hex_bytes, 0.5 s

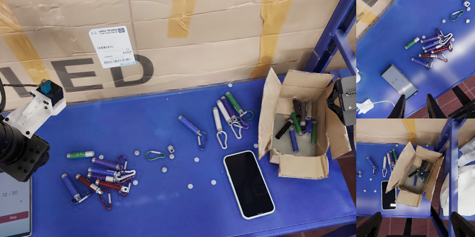R 288 448 282, -8 88 47, 98 -2 20, 95. L -246 543 224, 5 97 24, 85 8 -52, 31. Camera 748, 0 88 48, 100 0 0

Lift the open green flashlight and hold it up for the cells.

8008008008008008000008877ADA0A6EB707C38AEC
